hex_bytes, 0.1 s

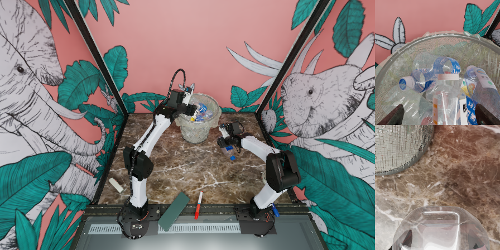R 244 808 508, -20 86 46, 94 3 34, 60. L 16 571 615, 46 51 73, 85 -3 -52, 78. Camera 890, 0 78 63, 100 0 0

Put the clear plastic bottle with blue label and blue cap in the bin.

8408067598118348066647E47E67B67BF83080820B
